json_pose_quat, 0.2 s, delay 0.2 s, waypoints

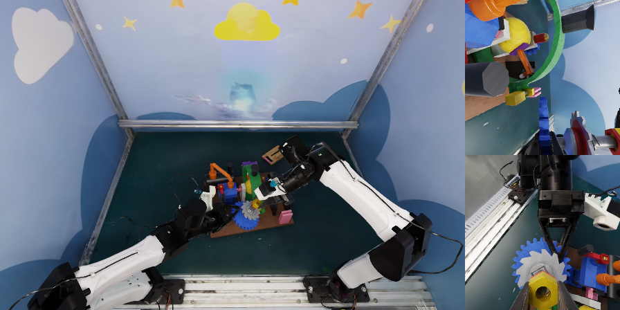R 198 -36 258, -23 74 -63, 87 45 20, 25. L 208 34 182, 50 -80 -33, 0 -39 92, 8. Camera -132 60 879, 64 -2 -77, -1 -100 2
{"right": {"position": [0.198, -0.036, 0.258], "rotation": [0.309, -0.433, -0.793, -0.297], "gripper": 0.025}, "left": {"position": [0.208, 0.034, 0.182], "rotation": [0.535, 0.804, 0.142, 0.216], "gripper": 0.008}}

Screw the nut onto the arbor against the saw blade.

{"right": {"position": [0.197, -0.035, 0.253], "rotation": [0.305, -0.438, -0.793, -0.292], "gripper": 0.012}, "left": {"position": [0.209, 0.035, 0.182], "rotation": [0.537, 0.803, 0.142, 0.217], "gripper": 0.000}}
